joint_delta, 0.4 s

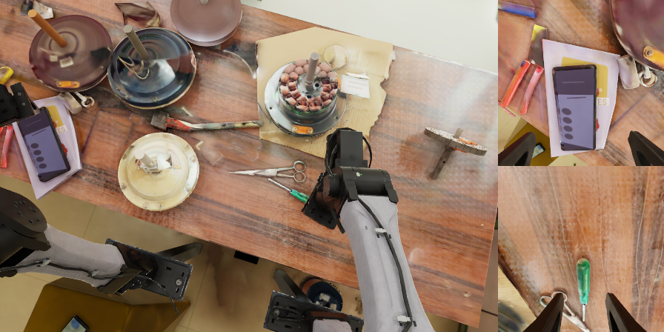R joints 14 90 61 -60 1 116, 255 -136 62, -1 0 -100, -98 22 1, 44. L joints 56 109 96 -65 4 14, 233 535 124, 15 13 -98, 66 -75 0, 92. Camera 156 0 760, 19 5 -98, 29 -96 0

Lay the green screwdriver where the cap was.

R458522424623422449501 L500500500500500500501
